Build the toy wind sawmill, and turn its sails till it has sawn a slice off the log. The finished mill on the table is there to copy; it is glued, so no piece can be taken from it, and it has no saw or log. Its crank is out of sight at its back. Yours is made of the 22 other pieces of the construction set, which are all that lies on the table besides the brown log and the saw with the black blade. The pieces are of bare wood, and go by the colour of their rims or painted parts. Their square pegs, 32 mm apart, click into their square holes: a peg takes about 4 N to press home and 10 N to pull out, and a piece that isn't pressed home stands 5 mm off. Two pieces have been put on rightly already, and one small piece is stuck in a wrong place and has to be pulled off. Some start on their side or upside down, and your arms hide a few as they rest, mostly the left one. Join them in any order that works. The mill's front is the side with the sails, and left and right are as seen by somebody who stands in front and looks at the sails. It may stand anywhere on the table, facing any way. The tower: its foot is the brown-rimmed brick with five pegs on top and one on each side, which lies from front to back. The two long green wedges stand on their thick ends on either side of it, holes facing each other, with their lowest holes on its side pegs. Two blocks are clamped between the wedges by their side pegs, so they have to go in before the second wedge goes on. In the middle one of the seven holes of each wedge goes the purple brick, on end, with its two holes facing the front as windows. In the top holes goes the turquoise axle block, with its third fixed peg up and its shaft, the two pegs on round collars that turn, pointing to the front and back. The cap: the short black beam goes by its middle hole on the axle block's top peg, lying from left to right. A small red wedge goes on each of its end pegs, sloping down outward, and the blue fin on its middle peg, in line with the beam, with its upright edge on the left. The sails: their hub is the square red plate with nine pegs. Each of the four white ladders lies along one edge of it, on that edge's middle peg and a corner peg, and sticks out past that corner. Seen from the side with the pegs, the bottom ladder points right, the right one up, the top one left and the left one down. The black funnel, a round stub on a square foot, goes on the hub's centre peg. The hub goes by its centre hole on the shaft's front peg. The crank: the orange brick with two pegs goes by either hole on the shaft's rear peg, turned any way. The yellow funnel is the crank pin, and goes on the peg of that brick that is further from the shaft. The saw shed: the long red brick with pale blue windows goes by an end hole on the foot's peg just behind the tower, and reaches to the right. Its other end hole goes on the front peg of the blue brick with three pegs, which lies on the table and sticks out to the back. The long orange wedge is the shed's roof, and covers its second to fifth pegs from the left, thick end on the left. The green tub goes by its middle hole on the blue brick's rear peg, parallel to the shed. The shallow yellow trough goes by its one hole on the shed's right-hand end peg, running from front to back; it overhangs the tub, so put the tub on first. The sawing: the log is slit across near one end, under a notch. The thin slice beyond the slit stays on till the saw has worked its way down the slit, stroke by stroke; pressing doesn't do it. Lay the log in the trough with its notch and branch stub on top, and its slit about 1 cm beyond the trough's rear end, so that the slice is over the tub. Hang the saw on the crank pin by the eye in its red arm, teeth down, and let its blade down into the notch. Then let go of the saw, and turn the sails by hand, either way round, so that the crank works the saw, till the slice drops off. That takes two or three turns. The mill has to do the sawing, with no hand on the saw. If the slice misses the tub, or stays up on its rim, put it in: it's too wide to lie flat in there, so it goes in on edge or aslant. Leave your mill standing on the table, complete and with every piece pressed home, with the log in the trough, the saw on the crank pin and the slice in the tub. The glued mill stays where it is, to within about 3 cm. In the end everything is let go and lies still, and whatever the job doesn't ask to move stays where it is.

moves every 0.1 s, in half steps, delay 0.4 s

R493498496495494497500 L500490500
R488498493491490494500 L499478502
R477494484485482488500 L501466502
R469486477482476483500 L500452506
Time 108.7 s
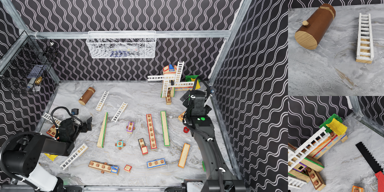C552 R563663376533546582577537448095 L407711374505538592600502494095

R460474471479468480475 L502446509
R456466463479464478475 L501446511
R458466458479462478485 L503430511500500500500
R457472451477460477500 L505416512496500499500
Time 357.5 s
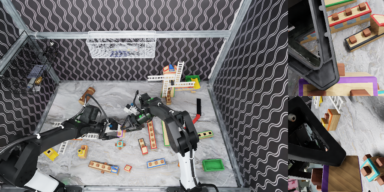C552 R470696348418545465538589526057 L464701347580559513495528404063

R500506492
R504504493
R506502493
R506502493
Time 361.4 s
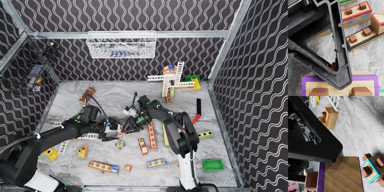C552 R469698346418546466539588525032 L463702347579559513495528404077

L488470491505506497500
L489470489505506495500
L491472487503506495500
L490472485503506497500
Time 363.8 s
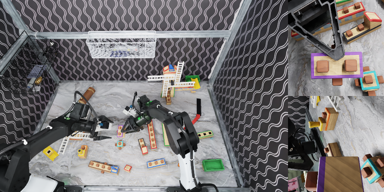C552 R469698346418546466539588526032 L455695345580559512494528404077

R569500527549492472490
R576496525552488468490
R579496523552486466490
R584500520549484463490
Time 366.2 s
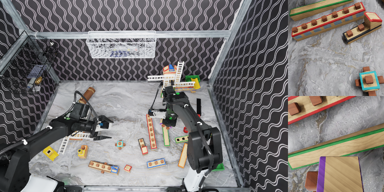C552 R532700356498599510522491597032 L455695346580559512494528404077

R612498474495472441490
R609494473493472442490
R600492473490476445490
R580490478492482454490
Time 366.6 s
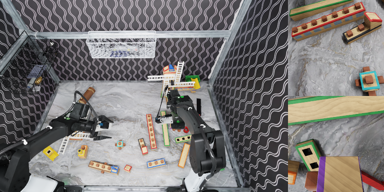C552 R546702353518598510505489599032 L455695346580559512494528404077

R572490478492486459490
R564492478493488463490
R563492475493490465490
R551492479493494471490
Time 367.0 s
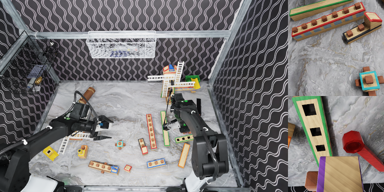C552 R559703350537592511489493599032 L455695346580559512494528404077

R540498484496496476490
R531504485499500481490
R529510483498502483490
R527510484498502485490
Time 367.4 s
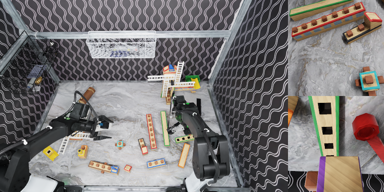C552 R565703348546588511482498598032 L455695346580559512494528404077

R527512484498502485490
R527512484498502485490
R527510484498504485490
R525504484498504485490
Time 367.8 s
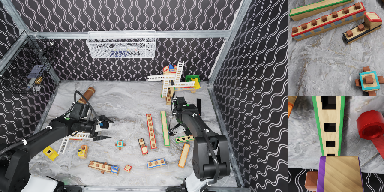C552 R567704348549587511479499598032 L455695346580559512494528404077

R525500484498504485490
R526502482496504484490
R524502481496504484490
R524502480495504486490
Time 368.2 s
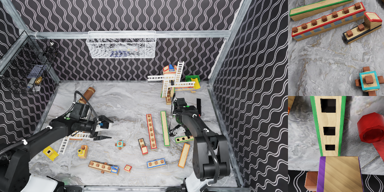C552 R567706349549586512479498598032 L455695346580559512494528404077

R521500483497504489490
R515496490498504491490
R509494496500502494490
R503496497
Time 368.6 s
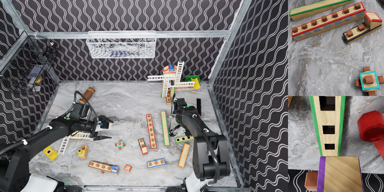C552 R568706348550586512479499598032 L455695346580559512494528404077

hold
hold
hold
hold
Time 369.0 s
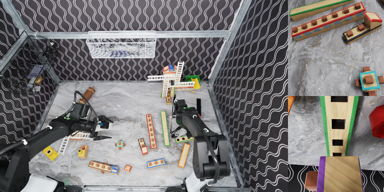C552 R570706347554583510480501598032 L455695346580559512494528404077

hold
hold
hold
hold
R501506502
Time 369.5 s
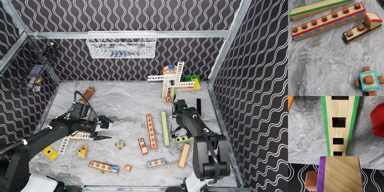C552 R571706347555583510480501598032 L455695346580559512494528404077

R503512505502500501490
R501510504
R502514507
R504514509
R503516511
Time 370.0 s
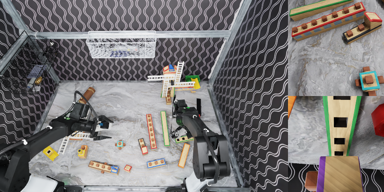C552 R571706346555583509481502598032 L455695346580559512494528404077

R503516511
R503514511
R504514509
R504512509
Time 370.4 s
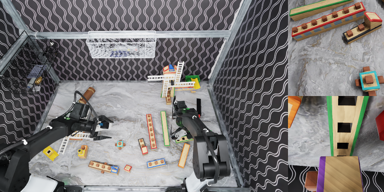C552 R571708345555583509481502598032 L455695346580559513494528404077

R502508509
R501508511
R502508509
R502508509
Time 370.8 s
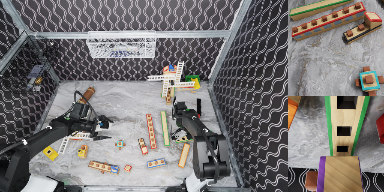C552 R571709345555583510481501598032 L455695346580559513494528404077

R502508507
R501508504
R499508502
R499506502
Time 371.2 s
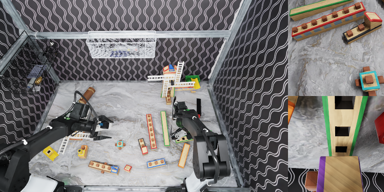C552 R571709346555583510481500598032 L455695346580559513494528404077

R500502500
hold
hold
hold
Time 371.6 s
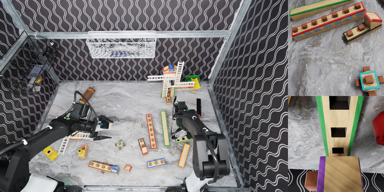C552 R571710347555583511481500598032 L455695346580559513494528404077

R498500499
R498502499
R498504499
R498506499
R498508499
R498508499
R498508499
R500508500
R500508500
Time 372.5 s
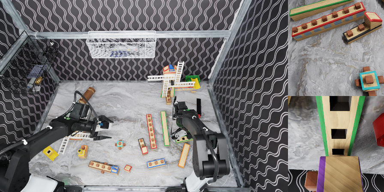C552 R571710347555583511480500598032 L455695346580559513494528404077

R500510500
R500508500
R500508500
R500508500
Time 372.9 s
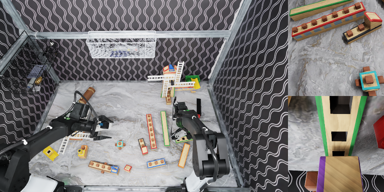C552 R571711347555583511480500598032 L455695346580559513494528404077

R500508500
R501510498
R500508500
R500508500
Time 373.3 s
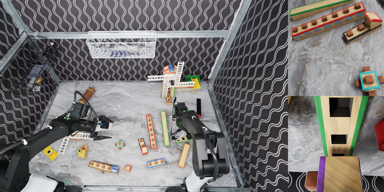C552 R571712347555583511480500598032 L455695346580559513494528404077

R499508502
R500510500
R500510500
R502512501
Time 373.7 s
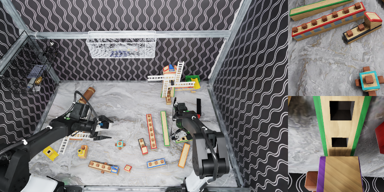C552 R572712347555583511481500598032 L455695346580559513494528404077

R502514501
R502516501
R502516501
R500514500
R500506500
R500504500
R500504500
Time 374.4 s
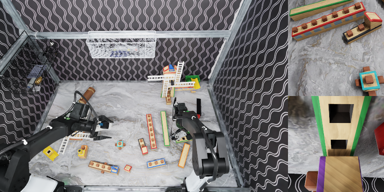C552 R572713347555583511480500598032 L455695346580559513494528404077

R500504500
R500504500
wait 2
R499506498
R497508497498500501490
R497510495
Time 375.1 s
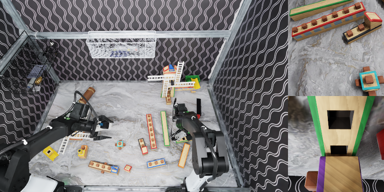C552 R572714347555583511480500598032 L455695346580559513494528404077

R495510495495500503490
R494512492495500505490
R494512490495500505490
R492512490495500505490
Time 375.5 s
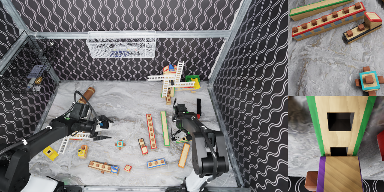C552 R572715347555583511480500598032 L455695346580559513494528404077

R493514488494500507490
R493516486492500506490
R492520483492500508490
R492518485492500508490
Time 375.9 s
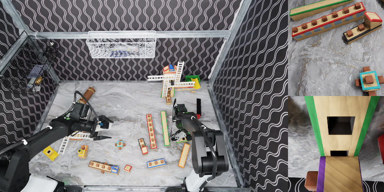C552 R572715347555583511480501598032 L455695346580559513494528404077

R492518485492500508490
R492518485492500508490
R492518485492500508490
R492518485492500508490
R492518485492500506490
R492518485492500506490
R492518485492500508490
R492518485492500508490
R492518485492500506490
R492518485492500506490
R492518485492500508490
R492518485492500508490
R495514488495500505490
R496510491
R497506495498500501490
R499502498
hold
R499504498
R499504498499500502515
R499504498499500502515
R499504498499500502514
hold
R498494501
R498494501
R496490499
R492486498
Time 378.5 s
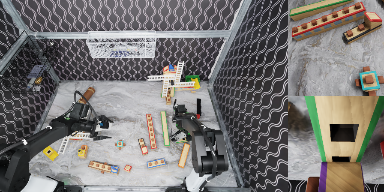C552 R572716346554583510481501598045 L455695346580559513494528404077

R488480497
R486476496
R486470498
R485466502
R484464504
R484462504506502500500
R484464504
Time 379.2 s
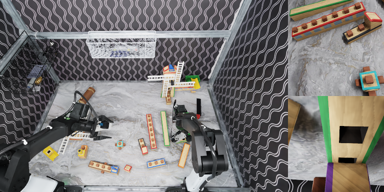C552 R572716345554584508481503598045 L455695346580559513494528404077

R486464505506502500500
R487464501
R488462499
R483456502506502500500
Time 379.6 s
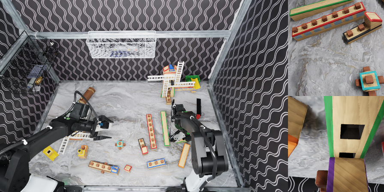C552 R570714345554584508480504598045 L455695346580559513494528404077

R478450504506502500500
R480456505506502500500
R487466501506502500500
R495476497
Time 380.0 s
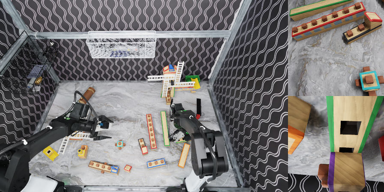C552 R568712344554584507480504598045 L455695346580559513494528404077

R496478499
R496478501506502500500
R496478501506502500500
R497480503506500500500
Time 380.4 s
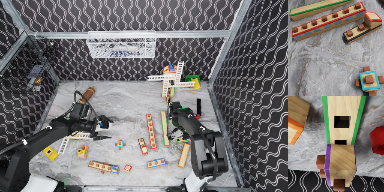C552 R566709345554584508480503598045 L455695346580559513494528404077

R499486504
R499494504
hold
hold
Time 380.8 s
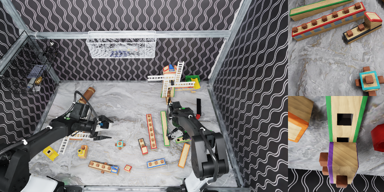C552 R566707345554584509481502598045 L455695346580559513494528404077

hold
hold
R484490504504502501500 L494490509496492501500
R465480505507502504500 L487480517493484504500
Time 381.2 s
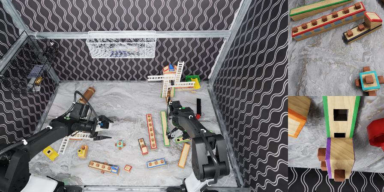C552 R565706345554584510481501598045 L455695346580559513494528404077

R439480511511502511475 L479468525490476506500
R423490508516504519475 L472460528486470507500
R414500506517508523485 L467460524483466508500
R409504500516510527500 L464462519481464509500
R406502502517512529500 L463462515479464509500
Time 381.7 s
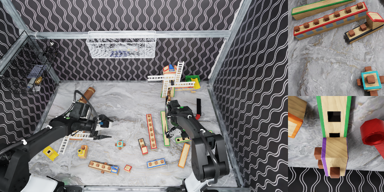C552 R562704346553584513480498598040 L454693347579560514497528404077

R405504499516512531500 L461464514479464509500
R430506498510512525500 L469474508482470506500
R429504493507512527500 L465476505482470506500
R422502491509512527500 L464474503482468506500
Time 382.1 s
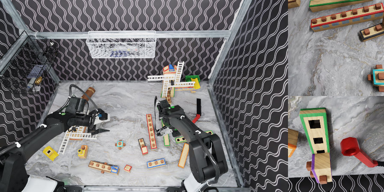C552 R551703348547586519480489597021 L451687351575562522508525403077

R406504487509510529500 L459462508484464506500
R425506488506508524500 L467466506488472505500
R427506487503510526500 L464466503486470505500
R426504484503512528500 L463470500484468504500
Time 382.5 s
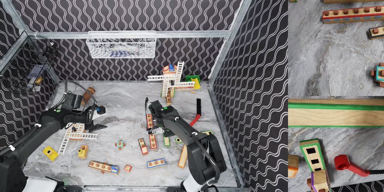C552 R537703348537590525486479597021 L447681354569567529522518404077

R411504478502512532500 L456466501484464504500
R424504482501510527500 L465470499487470503500
R428506476499510527500 L464468496489470503500
R424504474497512526500 L460466495487468503500
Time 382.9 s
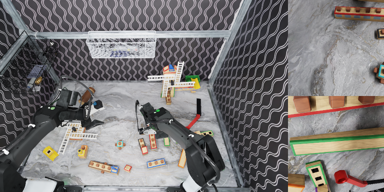C552 R525702346528592528490474596021 L443676356563569535534515407077

R411504468498512531500 L454462494487464503500
R426502474497508526500 L462468494489470501500
R429506471495510526500 L463468490489470501500
R426504468493512527500 L459470489489466501500
